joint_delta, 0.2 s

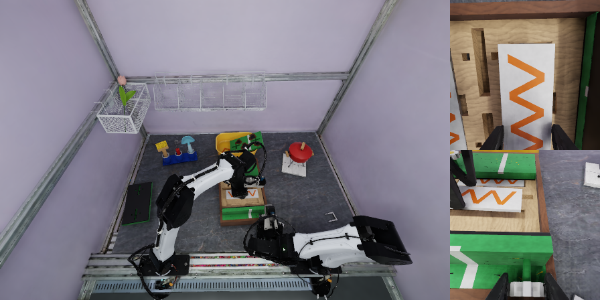R joints 84 75 26 -22 61 69, 170 -113 75, 89 6 -45, 7 -100 -1, 30. L joints -47 116 96 -61 9 41, 275 -22 92, 0 -23 -97, -100 -3 1, 44. Camera -118 54 877, 64 0 -77, -1 -100 -1

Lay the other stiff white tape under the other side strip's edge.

R500500500499499500497 L497487457553498485494
